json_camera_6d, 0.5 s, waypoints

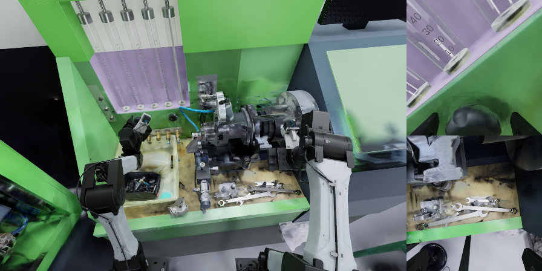R 271 89 607, 4 26 96, 100 -1 -4, 95. L -315 -71 892, -10 -74 67, 77 37 52, 73. Camera 830, -3 -66 -75
{"right": {"position": [0.271, 0.089, 0.607], "rotation": [0.003, -0.965, 0.262, 0.999, -0.008, -0.042], "gripper": 0.095}, "left": {"position": [-0.315, -0.071, 0.892], "rotation": [0.630, -0.564, -0.533, 0.770, 0.369, 0.520], "gripper": 0.073}}

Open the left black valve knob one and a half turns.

{"right": {"position": [0.271, 0.088, 0.607], "rotation": [0.003, -0.965, 0.262, 0.999, -0.008, -0.042], "gripper": 0.095}, "left": {"position": [-0.315, -0.072, 0.891], "rotation": [0.993, -0.046, 0.112, -0.052, 0.676, 0.735], "gripper": 0.058}}
